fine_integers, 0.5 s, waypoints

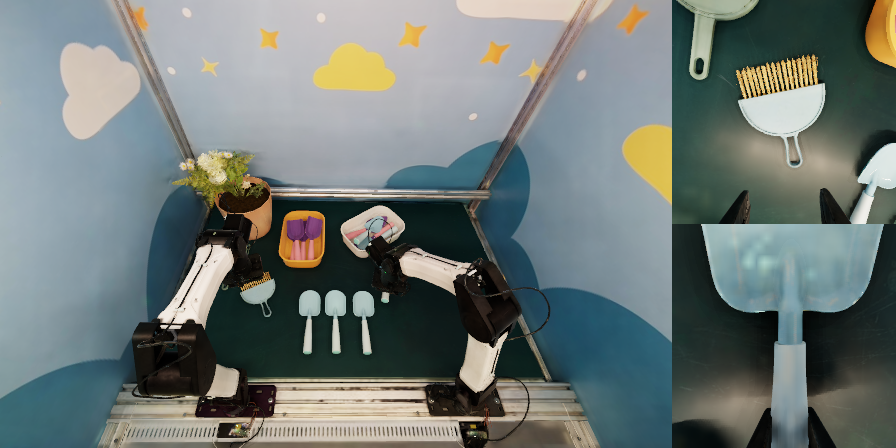R 323 -133 27, 16 -7 -98, -23 -97 4, 22. L 287 302 147, 19 0 -98, 30 -95 6, 43. Camera -116 70 872, 65 -3 -76, 0 -100 3
32290,-13306,2734,30541,-3574,2553,2203,28727,30202,14698,30633,4846,2987,4330

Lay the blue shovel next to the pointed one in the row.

32515,-13162,6482,30655,-3758,2924,708,28624,30211,14651,30656,4851,2898,4364
